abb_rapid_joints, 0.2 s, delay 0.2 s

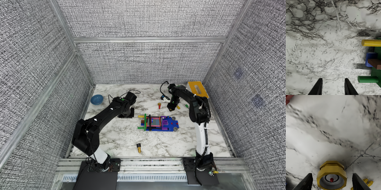R joints 14 132 106 -63 0 -42, 433 -196 26, 1 0 -100, 83 -56 1, 57. L joints -29 91 72 -58 -8 -28, 298 166 132, 24 1 -97, 1 -100 -1, 31. Camera -138 52 897, 64 0 -77, 0 -100 -1
T_ROB_R: MoveAbsJ [14.1,132.2,106.0,-63.1,0.1,-42.0], vmax, fine, tool0;
T_ROB_R: g_MoveTo 57.5;
T_ROB_L: MoveAbsJ [-28.7,91.3,71.9,-58.2,-7.5,-28.3], vmax, fine, tool0;
T_ROB_L: g_MoveTo 30.8;

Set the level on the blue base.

T_ROB_R: MoveAbsJ [13.6,131.6,104.6,-61.9,-0.8,-42.8], vmax, fine, tool0;
T_ROB_R: g_MoveTo 58.1;
T_ROB_L: MoveAbsJ [-28.9,91.5,72.0,-58.2,-7.4,-28.3], vmax, fine, tool0;
T_ROB_L: g_MoveTo 31.8;
